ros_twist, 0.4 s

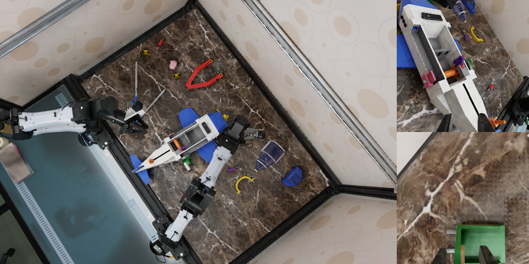R 567 -109 56, 62 2 -78, -53 -73 -44, 31. L 194 125 204, 47 -76 -45, -50 -65 57, 24. Camera 262 -157 1346, 9 12 -99, 81 -59 0

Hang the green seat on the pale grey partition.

right_twist: {linear: {x: 0.001, y: -0.001, z: 0.001}, angular: {x: 0.00, y: 0.00, z: 0.00}}
right_gripper: {position: 0.027}
left_twist: {linear: {x: 0.000, y: 0.000, z: 0.000}, angular: {x: 0.00, y: 0.00, z: 0.00}}
left_gripper: {position: 0.023}
